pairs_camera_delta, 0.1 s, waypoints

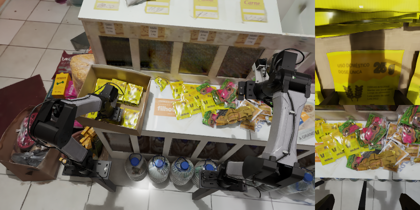R 360 -43 749, 1 7 100, 100 7 -1, 91. L -237 58 1020, 2 29 96, 98 19 -8, 74. Camera 919, 2 -52 -85

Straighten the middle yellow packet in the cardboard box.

R: position x=+0 y=+0 z=+0 rotation rx=+0.2 ry=+0.1 rz=+0.1 grip=+1 | L: position x=-5 y=+8 z=-5 rotation rx=+0.3 ry=+0.6 rz=-0.2 grip=-6
